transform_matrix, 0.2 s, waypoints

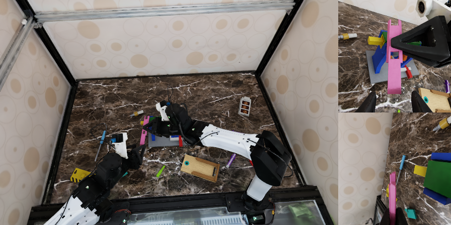R 292 114 190, 31 83 -46, 15 -52 -84, 6. L 210 149 178, 78 -49 -39, -30 -84 45, 45. Camera -113 46 927, 54 -4 -84, -7 -100 0
right matrix: 0.938 0.145 0.315 0.292 -0.199 -0.518 0.832 0.114 0.284 -0.843 -0.457 0.190; gripper: 0.006
left matrix: 0.546 -0.303 0.781 0.210 0.234 -0.840 -0.489 0.149 0.805 0.450 -0.388 0.178; gripper: 0.045

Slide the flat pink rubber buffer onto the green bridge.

right gripper: 0.000
left matrix: 0.554 -0.317 0.769 0.216 0.226 -0.832 -0.506 0.144 0.801 0.455 -0.389 0.172; gripper: 0.046
